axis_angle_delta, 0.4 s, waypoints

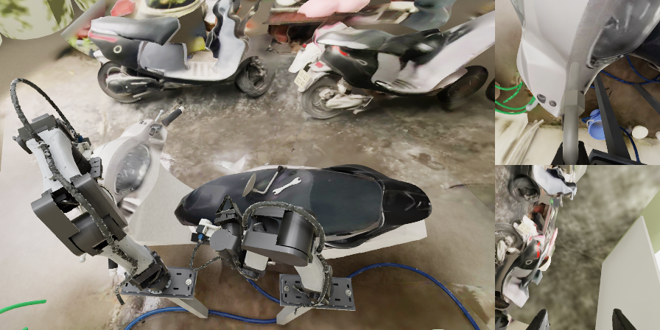R 230 38 1075, 99 12 -11, 6 37 93, 49. L 217 433 1167, 5 7 -100, 33 -94 -4, 8. Camera -143 -36 1834, 57 3 -82, 6 -100 0

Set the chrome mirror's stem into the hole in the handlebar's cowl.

right position: 0.0 0.6 0.4; rotation: 0.75 -0.07 0.66 1.4; gripper: 5.0
left position: -5.2 1.4 -2.2; rotation: 0.06 0.49 -0.87 12.6; gripper: 0.0
